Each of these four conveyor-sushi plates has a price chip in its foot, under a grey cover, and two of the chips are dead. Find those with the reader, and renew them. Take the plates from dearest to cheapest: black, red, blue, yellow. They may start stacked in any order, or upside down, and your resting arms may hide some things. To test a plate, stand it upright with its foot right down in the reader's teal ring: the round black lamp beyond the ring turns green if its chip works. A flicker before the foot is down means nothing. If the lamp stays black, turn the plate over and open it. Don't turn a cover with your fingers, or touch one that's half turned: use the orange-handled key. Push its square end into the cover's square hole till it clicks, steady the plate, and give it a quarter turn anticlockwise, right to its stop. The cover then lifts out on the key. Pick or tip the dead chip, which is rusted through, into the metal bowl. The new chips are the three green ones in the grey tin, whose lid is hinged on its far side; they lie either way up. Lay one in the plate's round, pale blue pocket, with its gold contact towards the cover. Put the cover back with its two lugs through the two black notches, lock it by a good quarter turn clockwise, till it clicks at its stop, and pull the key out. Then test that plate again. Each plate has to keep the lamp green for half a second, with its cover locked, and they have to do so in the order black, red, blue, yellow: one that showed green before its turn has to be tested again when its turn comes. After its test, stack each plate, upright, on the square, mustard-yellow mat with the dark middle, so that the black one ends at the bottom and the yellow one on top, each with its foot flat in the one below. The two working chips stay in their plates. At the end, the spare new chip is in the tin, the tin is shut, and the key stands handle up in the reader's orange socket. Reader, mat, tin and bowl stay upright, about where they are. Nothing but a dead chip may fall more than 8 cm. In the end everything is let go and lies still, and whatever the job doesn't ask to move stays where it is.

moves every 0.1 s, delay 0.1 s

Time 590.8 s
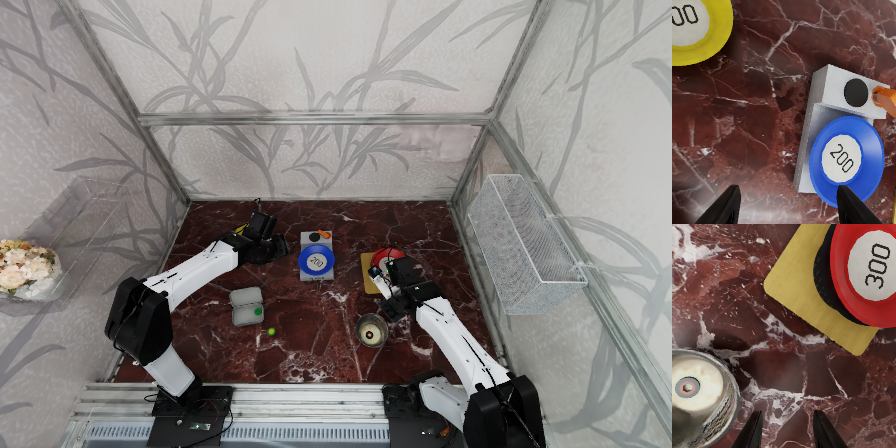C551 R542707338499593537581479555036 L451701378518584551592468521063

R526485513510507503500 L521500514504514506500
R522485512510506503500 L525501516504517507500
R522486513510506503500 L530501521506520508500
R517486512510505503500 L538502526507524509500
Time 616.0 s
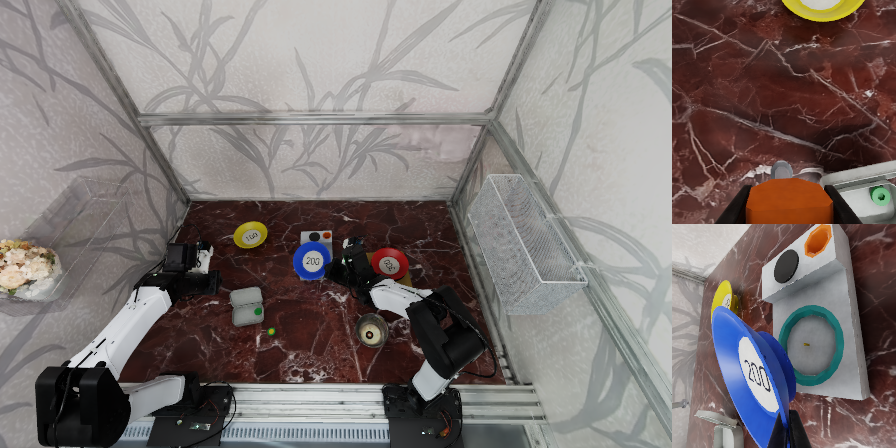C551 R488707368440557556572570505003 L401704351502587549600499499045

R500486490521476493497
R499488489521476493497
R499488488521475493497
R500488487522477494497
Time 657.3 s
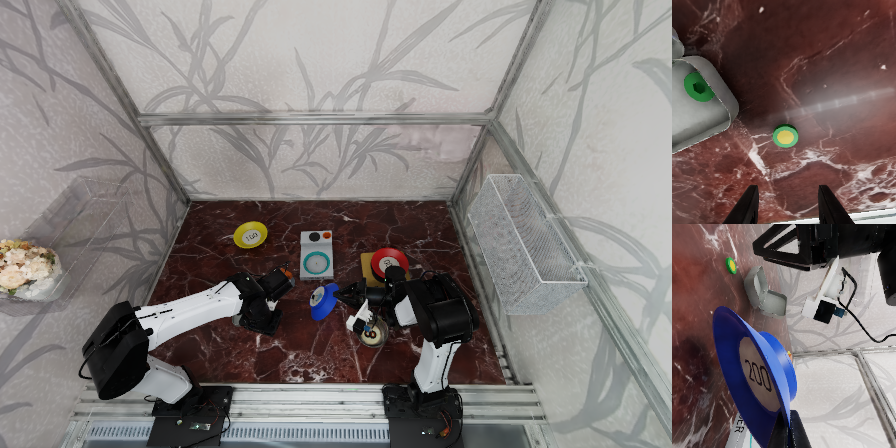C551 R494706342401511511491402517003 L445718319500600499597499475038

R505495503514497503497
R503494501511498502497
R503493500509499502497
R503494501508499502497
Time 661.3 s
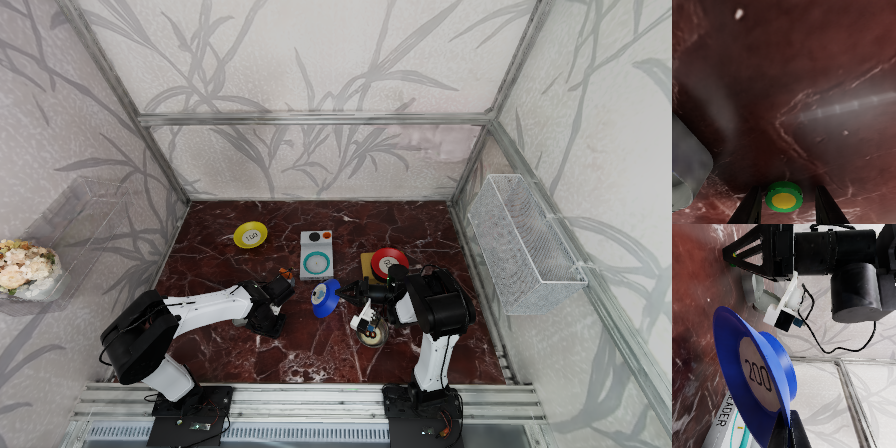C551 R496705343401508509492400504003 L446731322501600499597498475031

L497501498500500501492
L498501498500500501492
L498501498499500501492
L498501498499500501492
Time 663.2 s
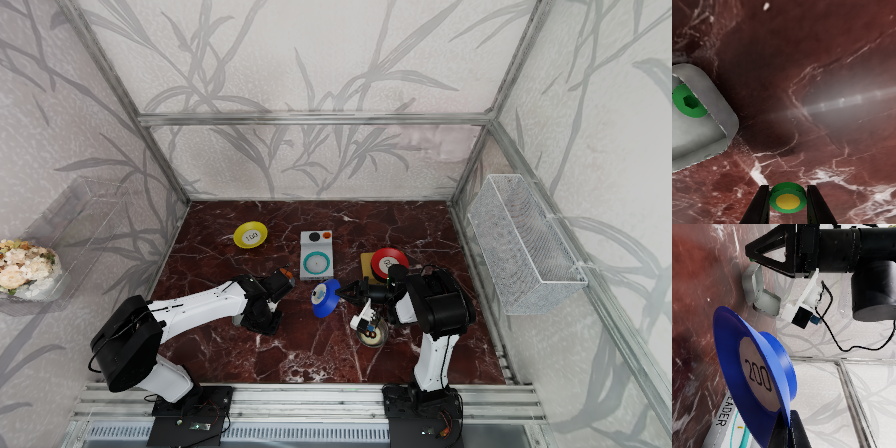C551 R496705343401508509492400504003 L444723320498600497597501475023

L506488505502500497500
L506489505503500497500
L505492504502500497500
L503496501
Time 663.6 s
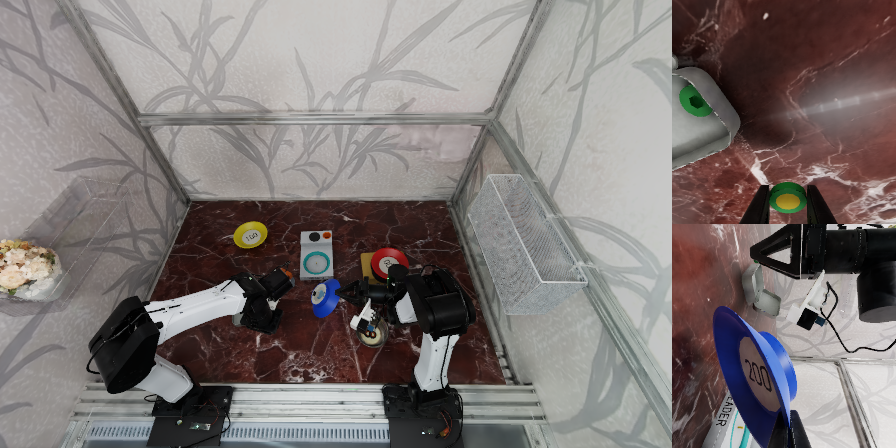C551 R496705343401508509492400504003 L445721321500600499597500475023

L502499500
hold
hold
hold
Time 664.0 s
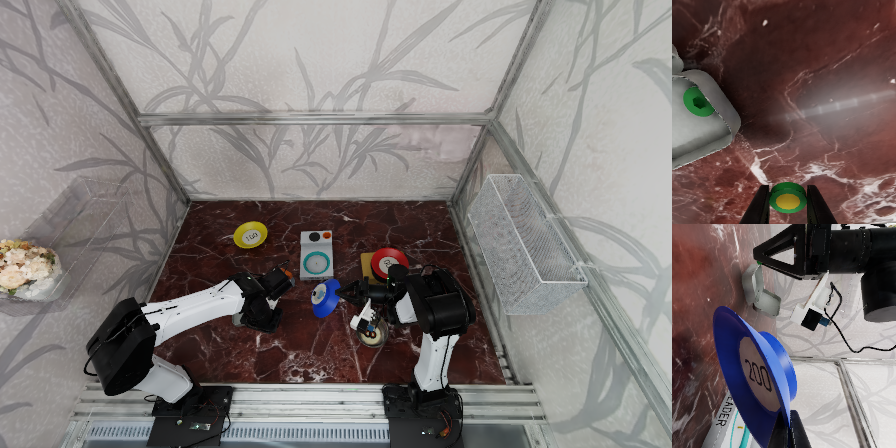C551 R496705343401508509492400504003 L445720321500600499597499475023

L506498504500505494500
L511495508501511489500
L516493512501516484500
L520491515502519481500
L522490515503521480500
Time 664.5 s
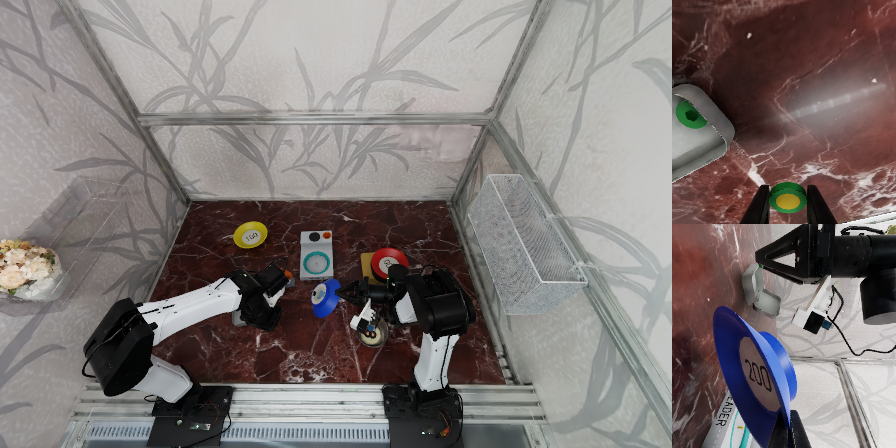C551 R496705343401508509492400504003 L447719324510599497593489466023

L524489514503522479500
L525489513504522478500
L525489514504522478500
L525488515507522478500
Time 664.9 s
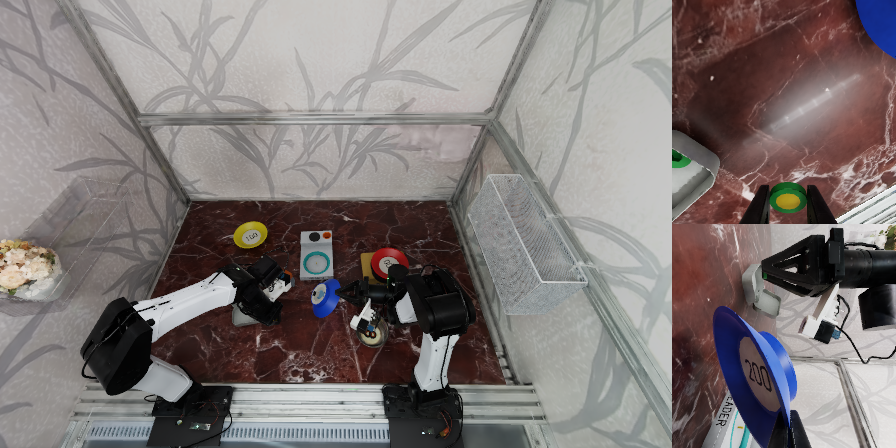C551 R496705343401508509492400504003 L451717327527596494582474450023

L527487516509522478500
L528489516511522478500
L528489516512522479500
L527489517512521479500
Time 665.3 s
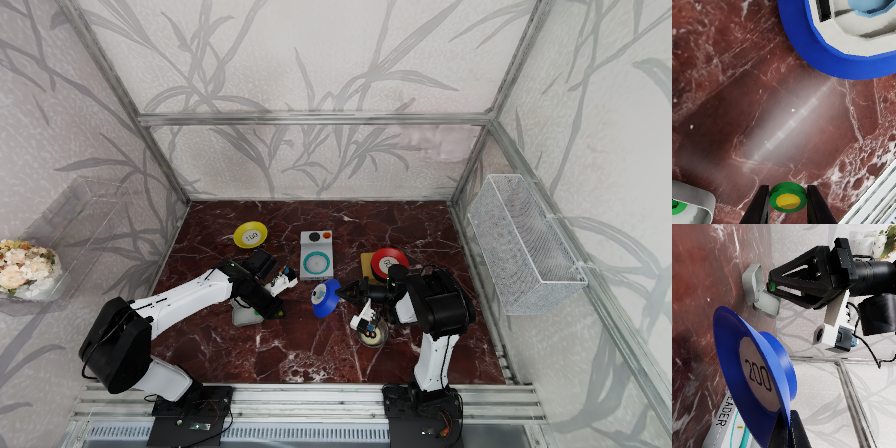C551 R496705343401508509492400504003 L457714331543590494565464433023

L526490516512521479500
L526490517512521478500
L527489517512521478500
L527488517514520478500
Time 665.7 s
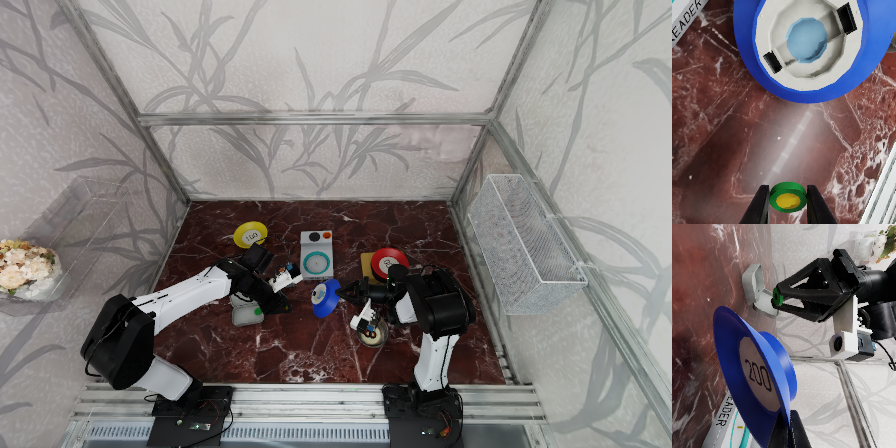C551 R496705343401508509492400504003 L463712335558581493543462418023

L526488517515520478500
L524488515517519479500
L523489514518518480500
L523489514519518480500
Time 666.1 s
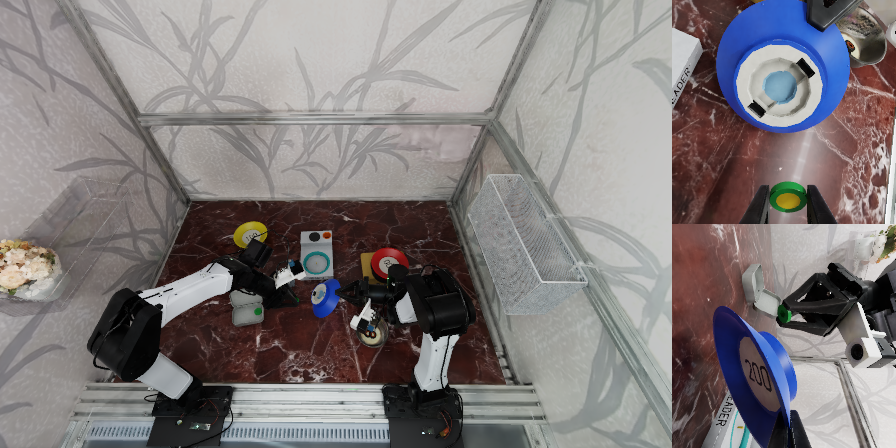C551 R496705343401508509492400504003 L467709339568573493526467409023

L522491512519518480500
L519493511518517481500
L517494509516515482500
L515496506513513484500
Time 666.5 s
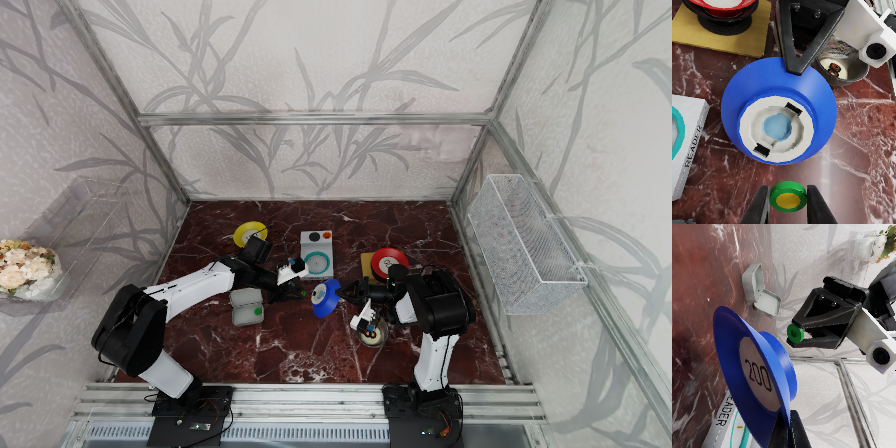C551 R496705343401508509492400504003 L473705344579561494506482402023

L511499503509510488500
L510500502508509490500
L509500502508509490500
L509500503508510489500
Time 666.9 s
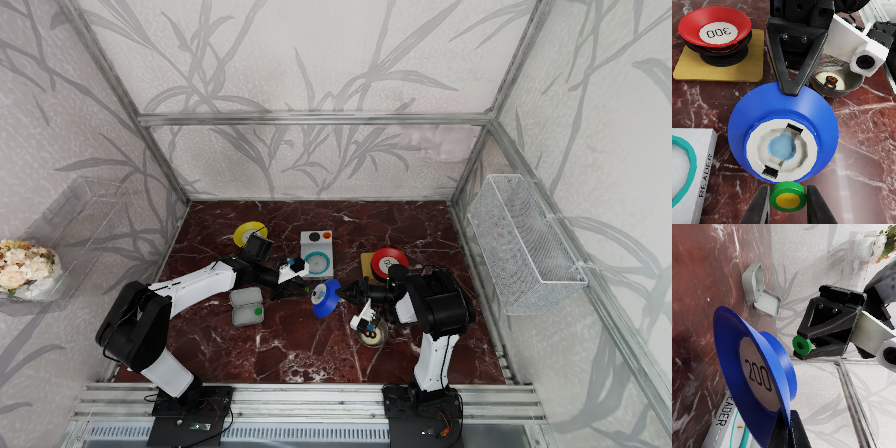C551 R496705343401508509492400504003 L475704345582556493499489401023

L509500503508510489500
L508500502506508491500
L507498501505506493500
L506498501503504494500
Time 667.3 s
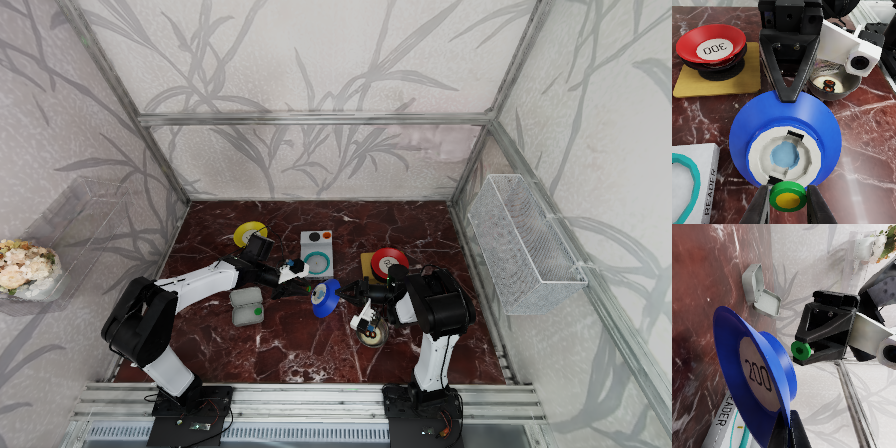C551 R496705343401508509492400504003 L476704346585552491493494400023

L505499501502503495500
L504499501502503495500
L504500500501503495500
L503501500501502496500
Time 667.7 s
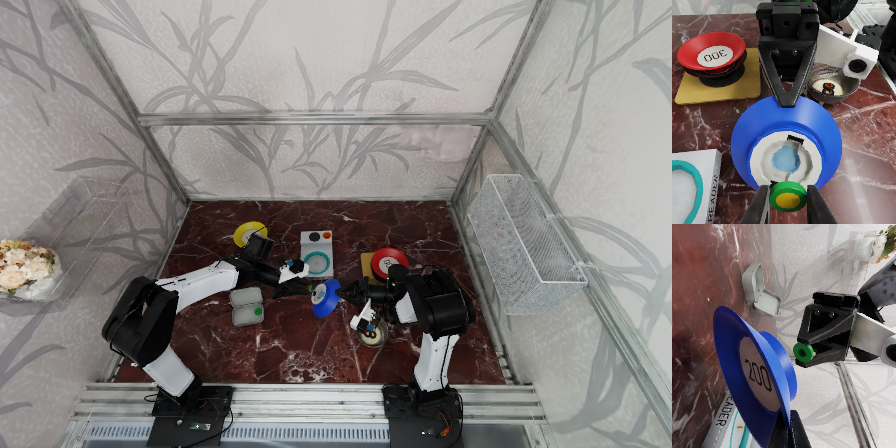C551 R496705343401508509492400504003 L477704346586550490491496401023

L502501500
hold
L499503498
L498504497
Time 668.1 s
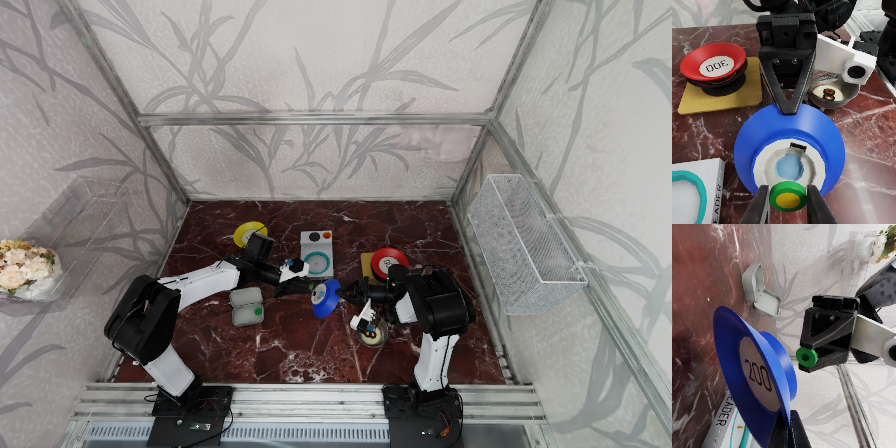C551 R496705343401508509492400504003 L478703346587548490489498401023

L498504498
L499502499
hold
hold
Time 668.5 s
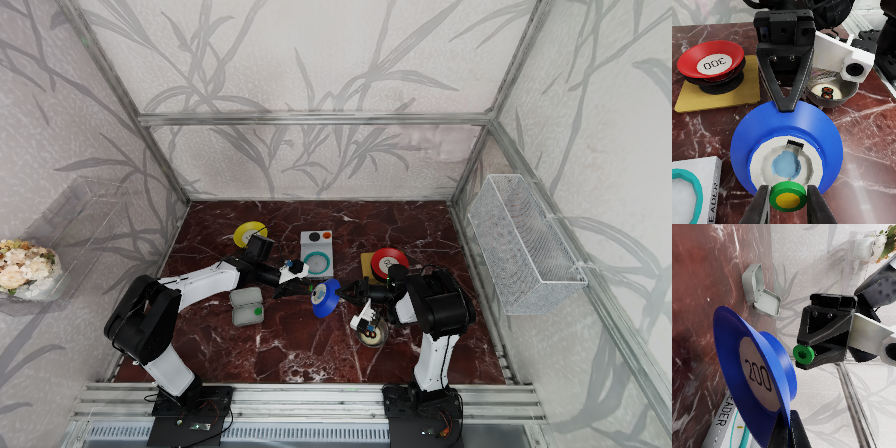C551 R496705343401508509492400504003 L478704346587548490490497401023

L504506500499499502500
L508510500
L511513500
L510512501
L510510501
L509508502502498502500
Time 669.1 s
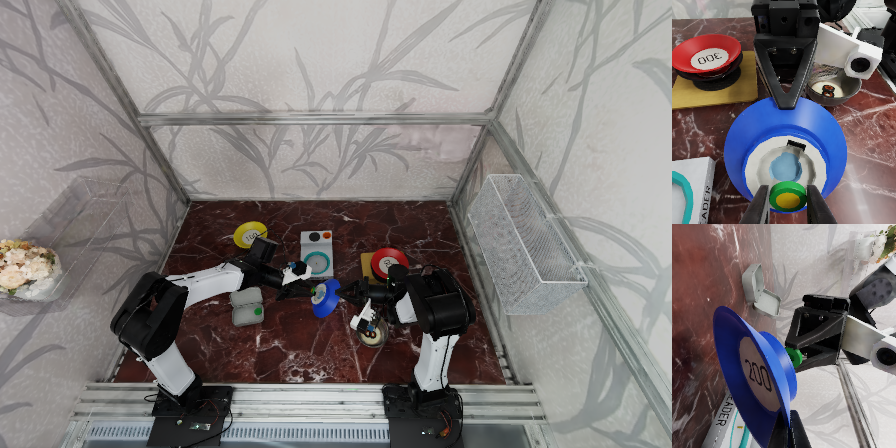C551 R496705343401508509492400504003 L480707346587548489490495401023

L508507502502498502500
L508508501501498502500
L508508502
L507507502
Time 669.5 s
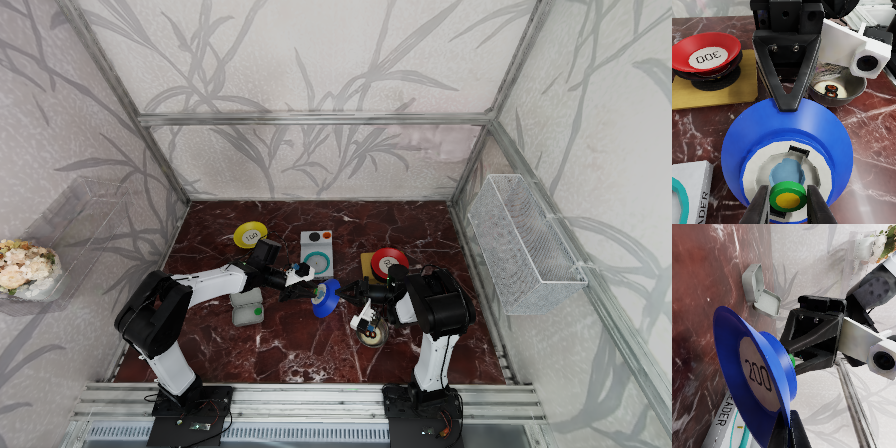C551 R496705343401508509492400504003 L482709346587548489490496401023

L506505501
L504502501
L503502501
L503502501
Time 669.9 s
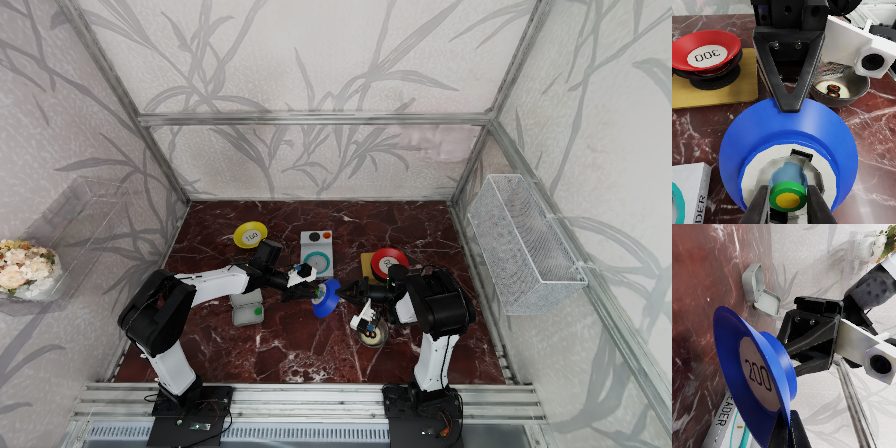C551 R496705343401508509492400504003 L482710346587548490491495401023

L503502501
L502502500
hold
hold
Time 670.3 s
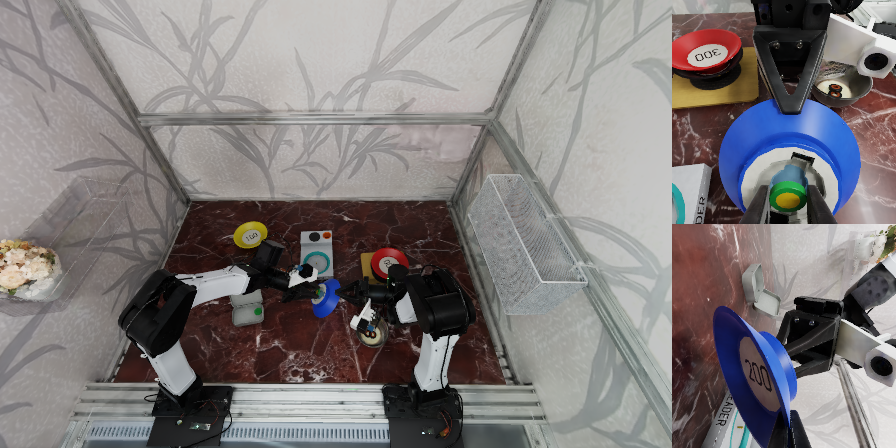C551 R496705343401508509492400504003 L483710346586550491491496400023

hold
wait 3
L501500499
L502500499
L503500499
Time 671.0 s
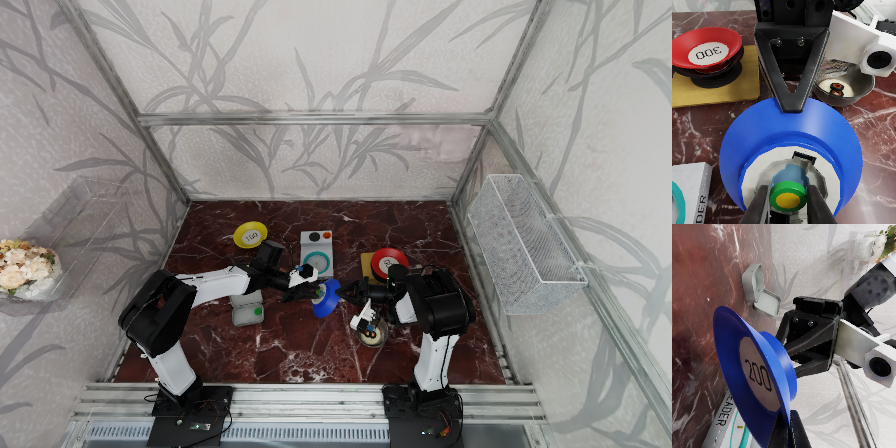C551 R496705343401508509492400504003 L483711346586550491492496400023

L503501499500501500500
L502501500
L501501500
hold
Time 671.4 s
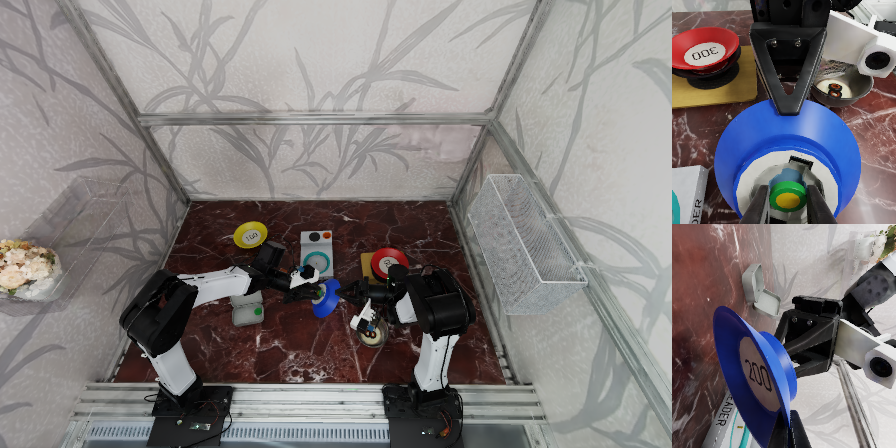C551 R496705343401508509492400504003 L484711346586550490491496400023

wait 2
L501499501501500500490
L503500501
L503501501
L504501502
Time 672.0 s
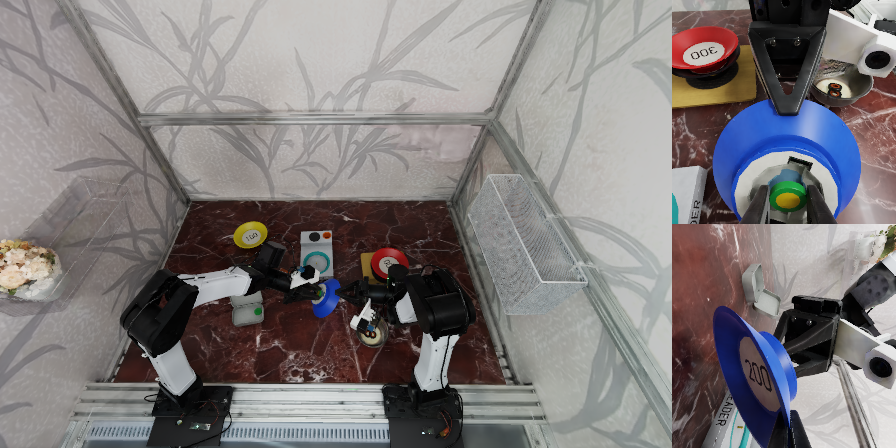C551 R496705343401508509492400504003 L484711345586550490491496401023

L503502502
L503502502
L503502502
L502502501
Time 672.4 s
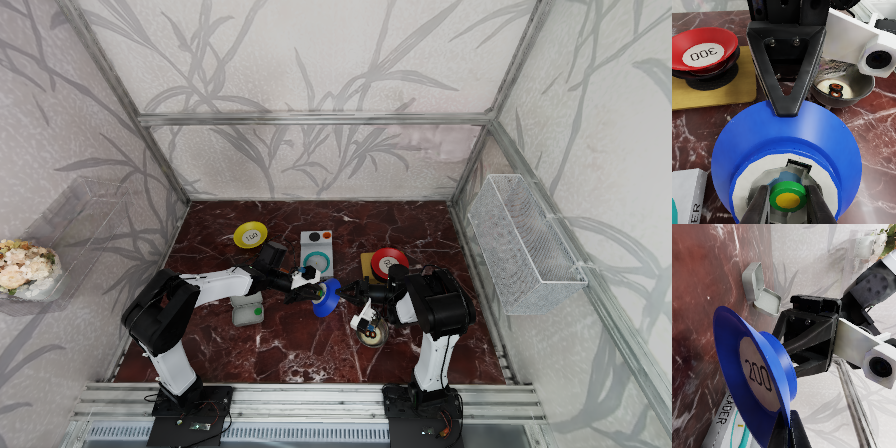C551 R496705344401508510492400504003 L485712346586550490491497400023

R499500498 L502502501500500500514
L502501500500500500506
L502502500
L501502499
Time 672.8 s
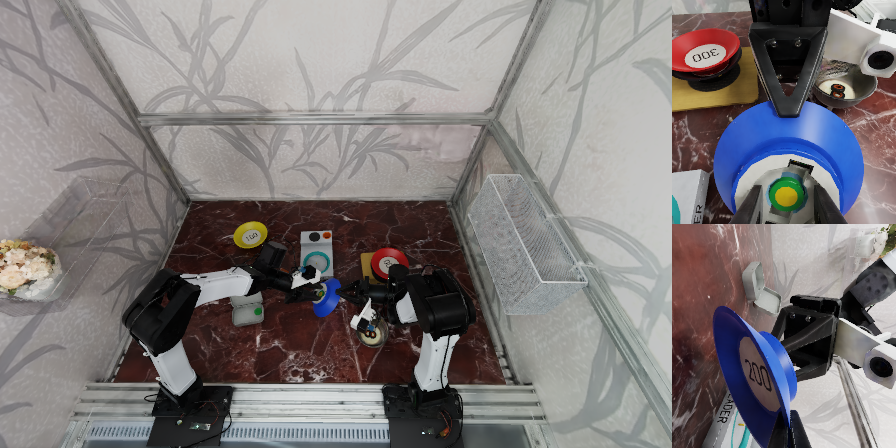C551 R496705344401508510492400505003 L485712346586550491491497400029

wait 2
R499499498
R499499498
R499499498
R499499498 L498498500
R499499499 L496496500
L492491500
L487487501
L480480501
L475472501
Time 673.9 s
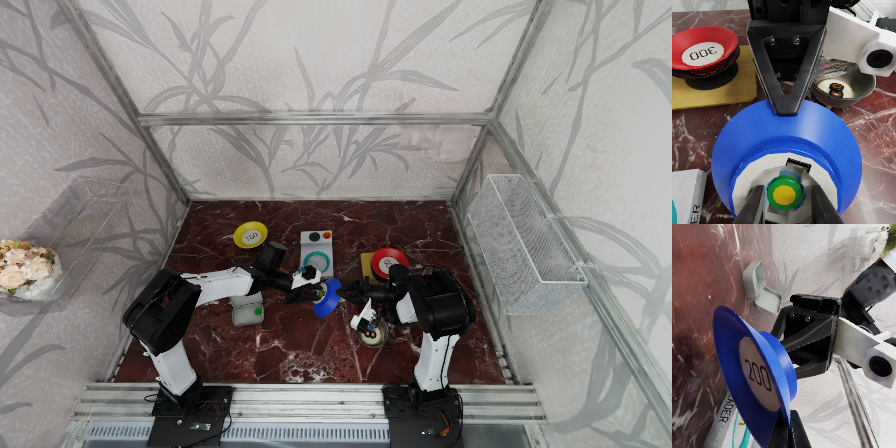C551 R496705343401508509493400504003 L484712346585551490491495401029

L480471501
R501501502 L487473501502501497500
R501502502 L494478499502502497500
R501502501 L495481500502502496500
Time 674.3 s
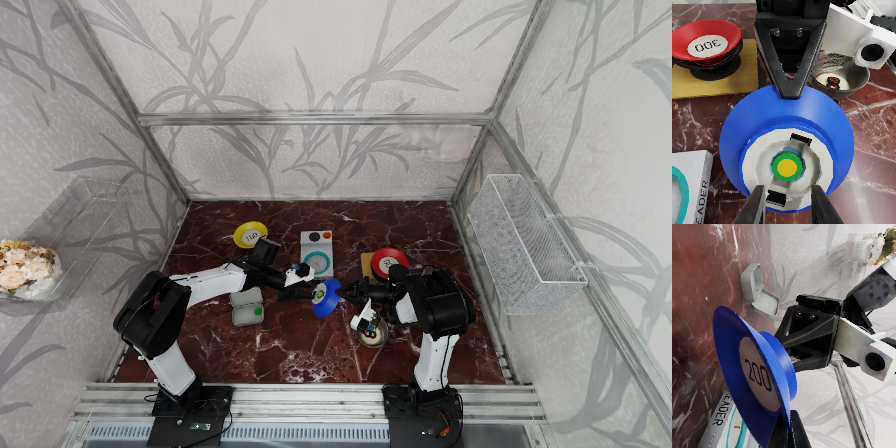C551 R496704343401507509493400503003 L479710345584553489491494401029

R501502501 L496480502503501496500
R501502501 L497479503503501496500
R501502501 L498481503503500496500
R501501501 L499486502503501497500
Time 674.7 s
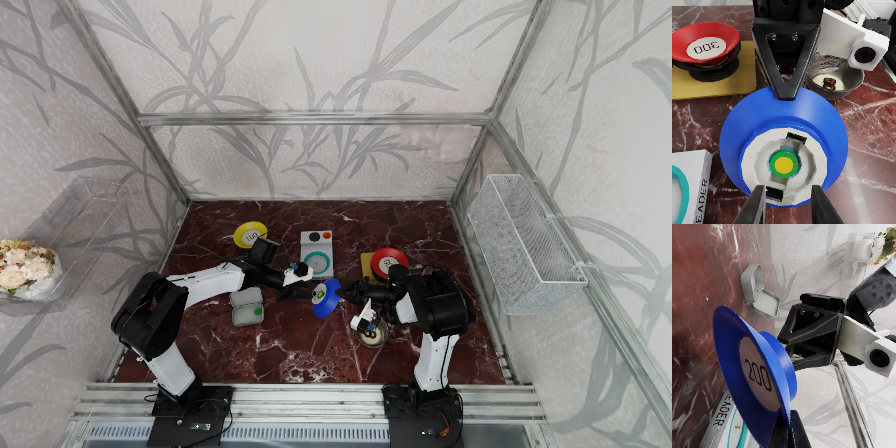C551 R496705343401508509493400504003 L479706346586550490490496401029

L499494500
hold
hold
hold
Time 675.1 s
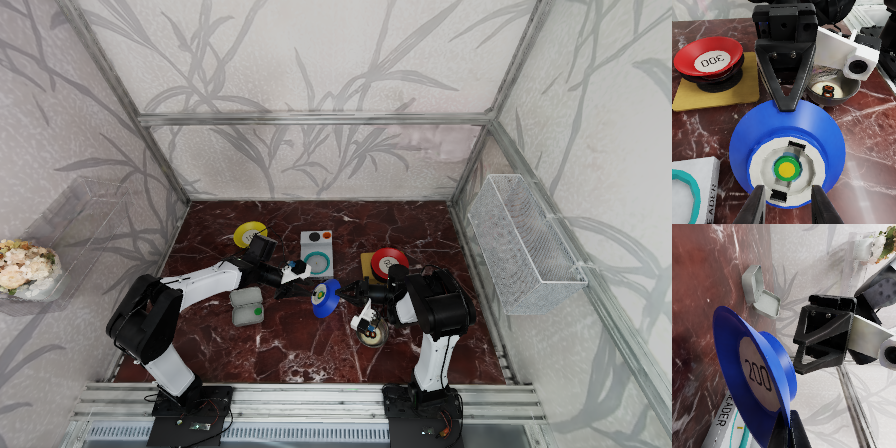C551 R496705343401508509493400504003 L479704346586550489490497401029

hold
L494499504497493505504
L488496507494487509500
L483494510492482514508
L480493512491478516506
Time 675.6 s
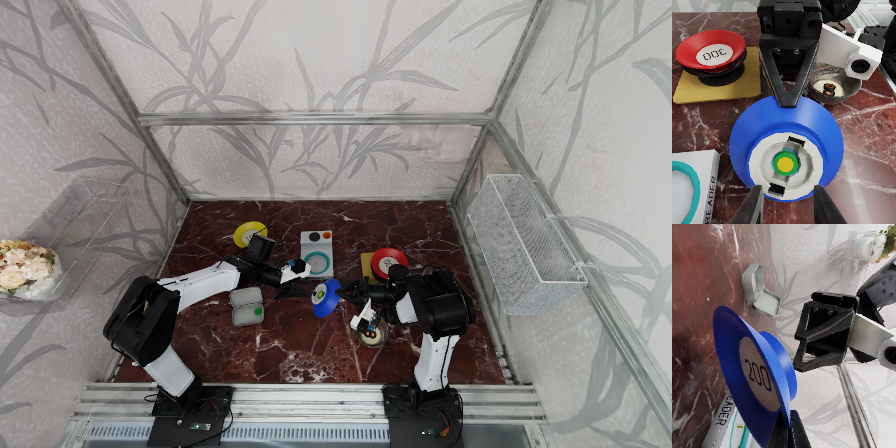C551 R496705343401508509492400504003 L477703347584553493497493400034

L479497512490477518509
L477502510488476519506
L474505512489474519508
L471505512490473518506
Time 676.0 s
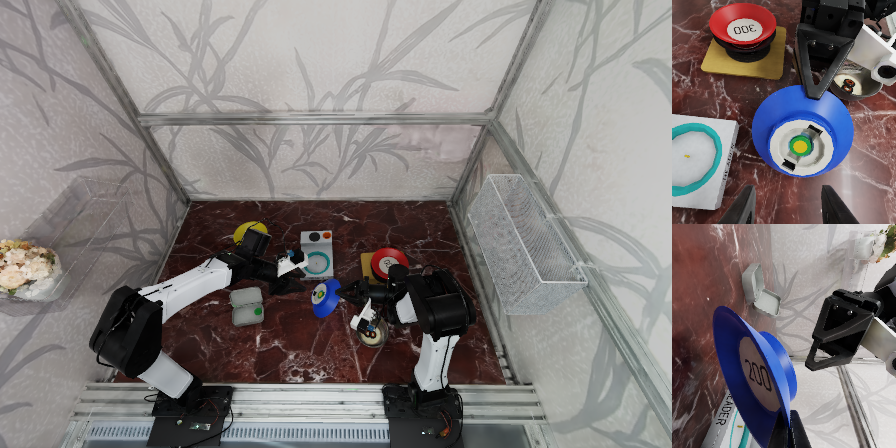C551 R496705343401508509492400504003 L470700350574567506521486403046

L469506513491472517509
L469507514492472517506
L469510516494472516513
L469512515494472516511
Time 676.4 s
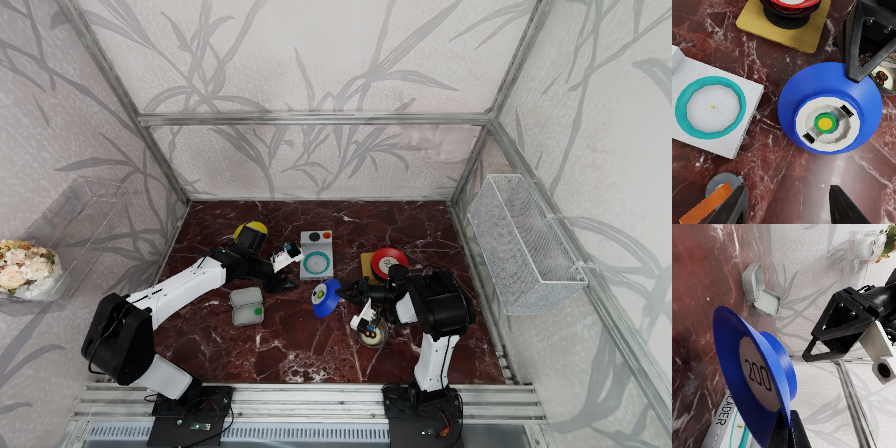C551 R496705343401508509492400504003 L464701353563576515542483411057

L471513514496471515506
L473512514498470514500
L476510513500471513500
L478511511500473512500
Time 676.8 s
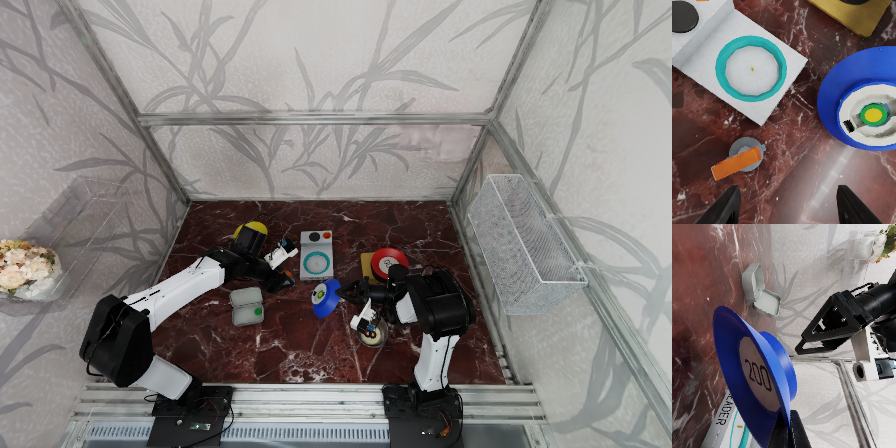C551 R496705343401508509492400504003 L456703357548584526565487425063

L481512508500477511500
L483513506500480510500
L484513504500483509500
L485514503500484508500
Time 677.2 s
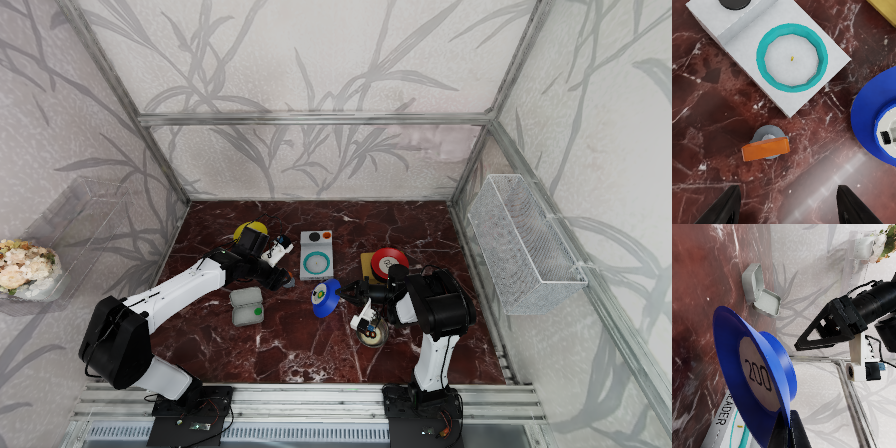C551 R496705343401508509492400504003 L452705359536587535579492439063

L485515502500485508500
L486516502499486508500
L489514501500489507500
L491512501500492506500
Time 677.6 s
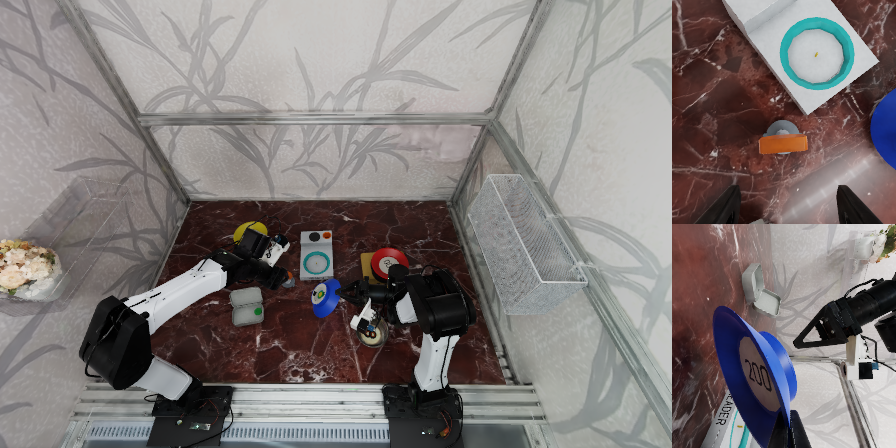C551 R496705343401508509492400504003 L450705360529588538584495446063

L493512499499495505500
L494512499499496504500
L495512498499497504500
L495512498499497504500
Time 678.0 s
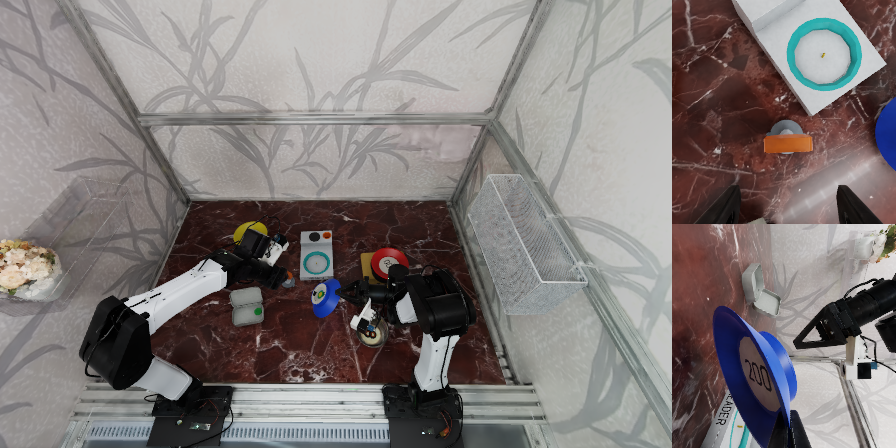C551 R496705343401508509492400504003 L450706360528588539585496448063

L496511499499497504500
L498508500500498503500
L499505501
L500502501
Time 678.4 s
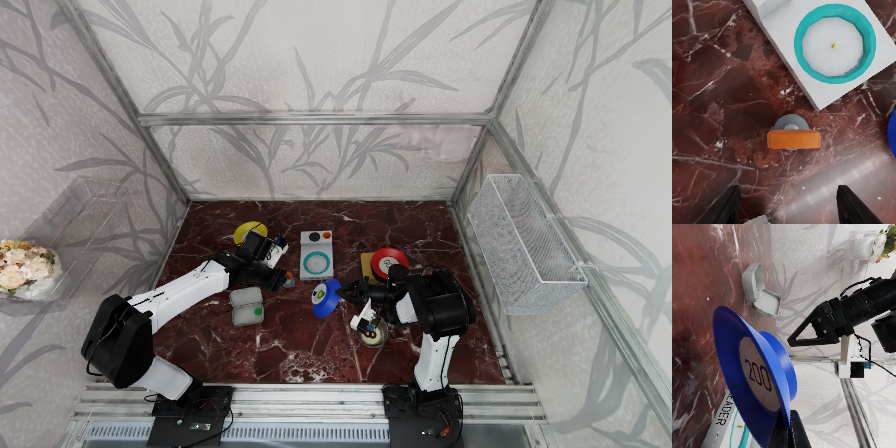C551 R496705343401508509492400504003 L448709359524589538587498450063

L501500502
L501499501
hold
hold
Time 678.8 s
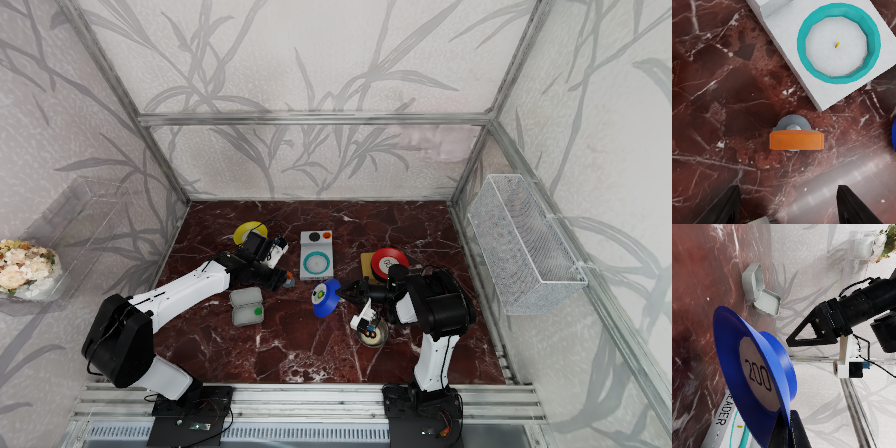C551 R496705343401508509492400504003 L448708359524589539587499450063

hold
L506507505
L511513511
L513517514
L513514516
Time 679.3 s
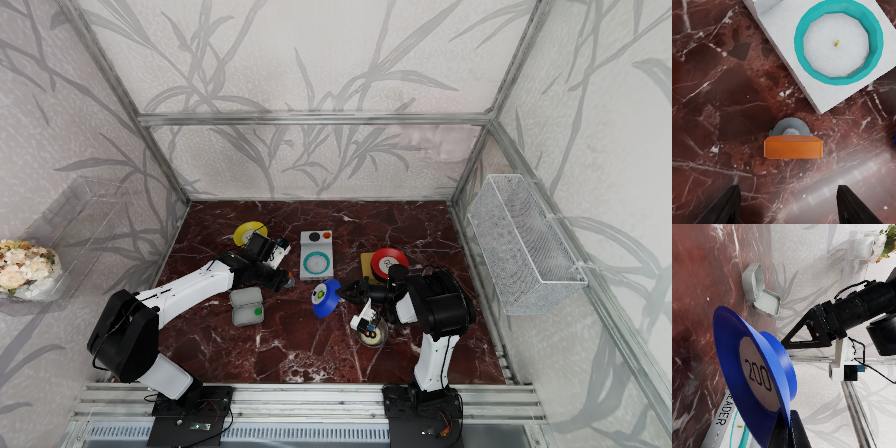C551 R496705343401508509492400504003 L450714360523590536586499450063

L511504517504500498500
L510499517505500498500
L509498516505500498495
L508500514504500498495
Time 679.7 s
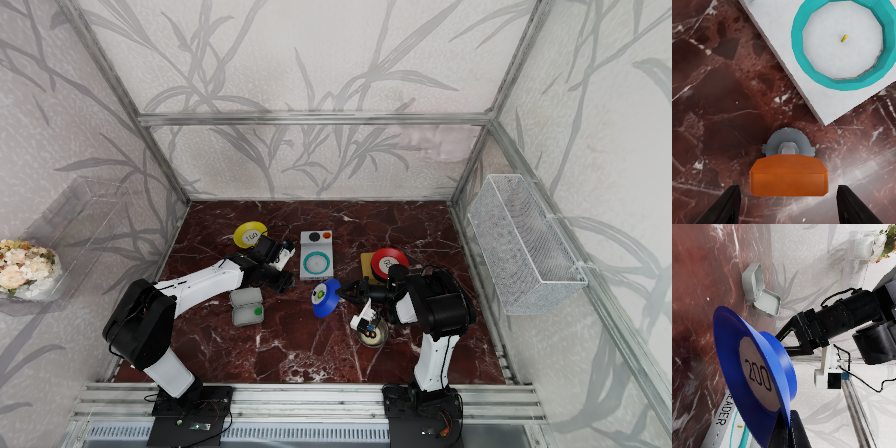C551 R496705343401508509492400504003 L452718363523590537586499450061

L507502513503500498494
L507502513503500498500
L506499511
L504496509
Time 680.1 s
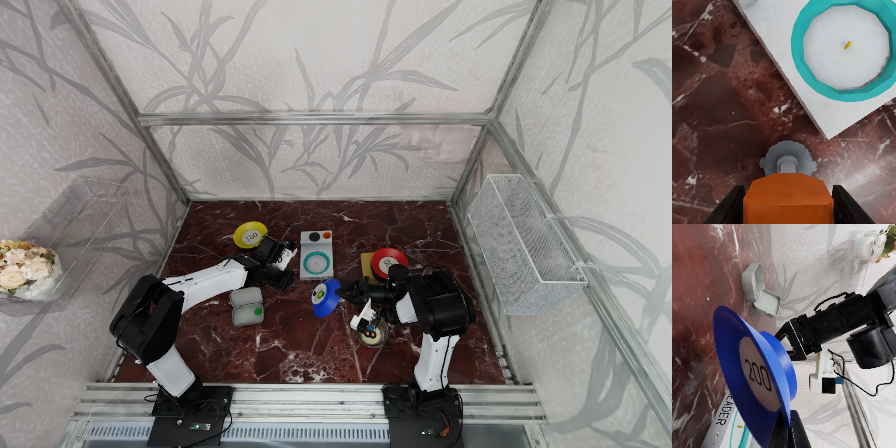C551 R496705343401508509492400504003 L453721365523590537586499450056

L503494507
L503493507
L503494506
L502494506
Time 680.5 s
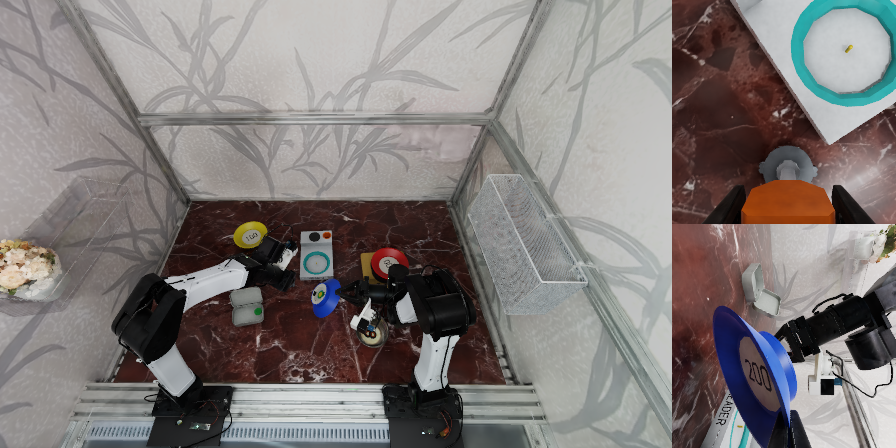C551 R496705343401508509492400504003 L454721365523589538586499450056

L502494505501500499460
L502495504501500500460
L502497502500500500460
L500500500500500500460
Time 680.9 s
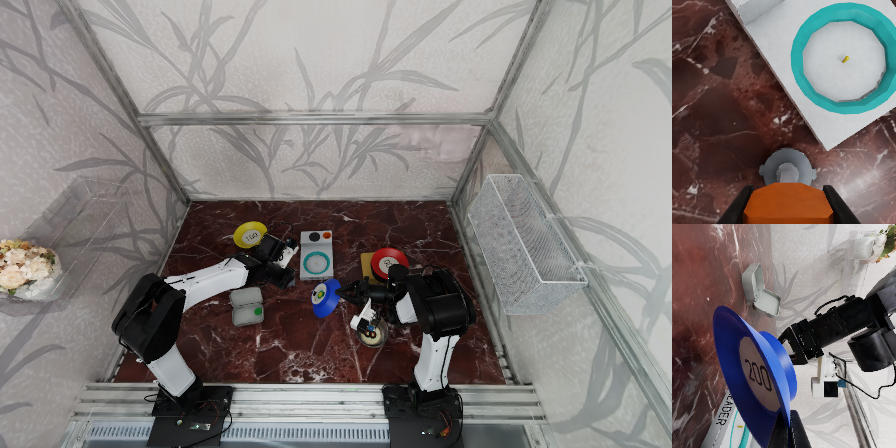C551 R496705343401508509492400504003 L454719367524589540586499450043

L499501499499500500460
hold
hold
L499497499
L499493499
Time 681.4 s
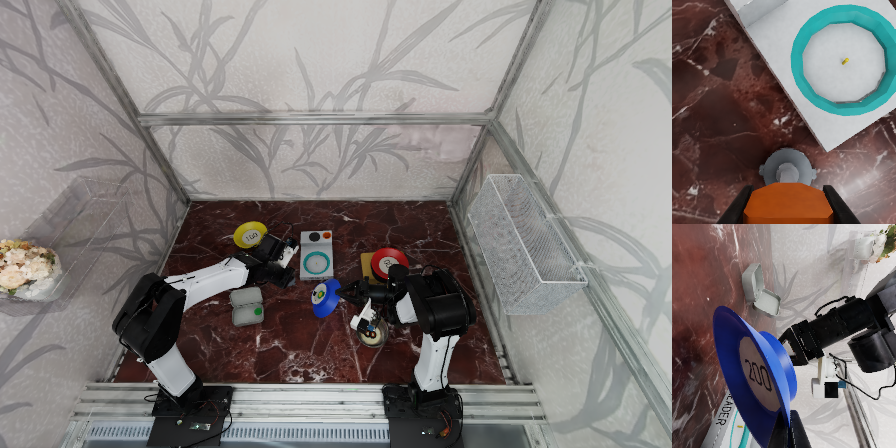C551 R496705343401508509492400504003 L454720366524589539586499450044

L500487500
L501482501
L501475501
L500470500
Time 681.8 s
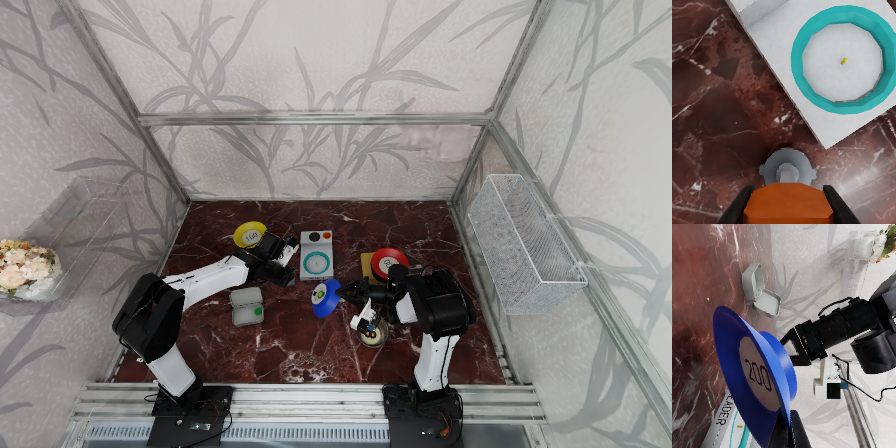C551 R496705343401508509492400504003 L454717367523590538586499450044

L499474499
L499479498
L499485497
L499488498
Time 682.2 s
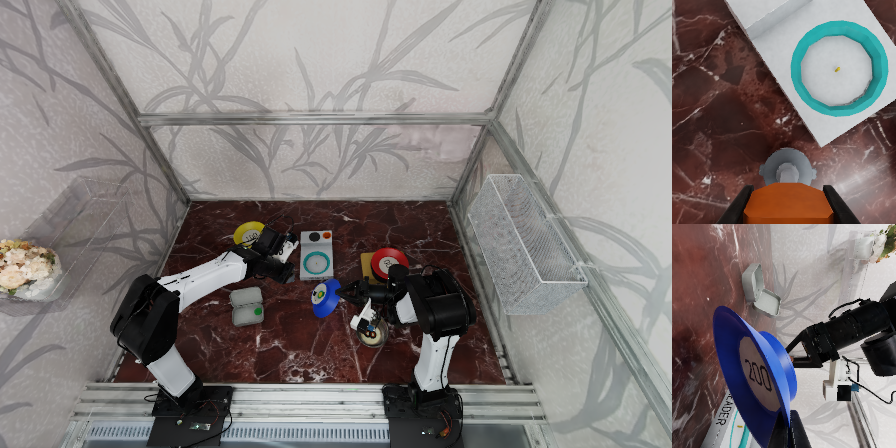C551 R496705343401508509492400504003 L454714366523590537586499450044

L500488500
L500487501503500499490
L501488501503500499490
L501491501
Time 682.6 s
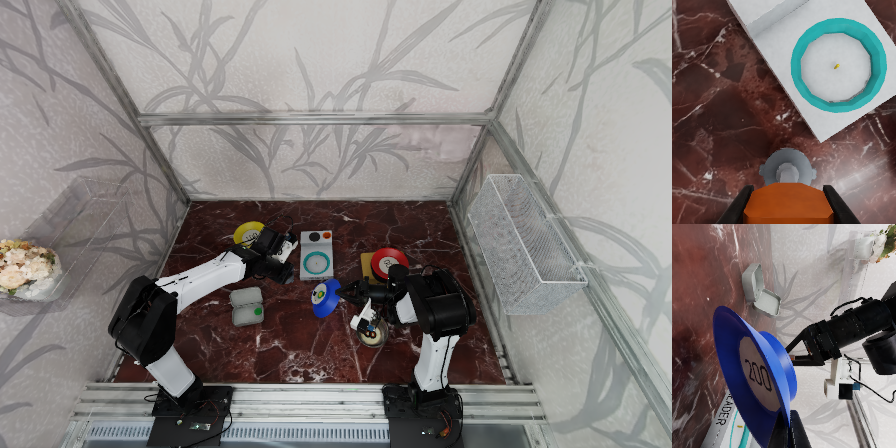C551 R496705343401508509492400504003 L454711366523589538586499450044

L500496501
hold
hold
hold
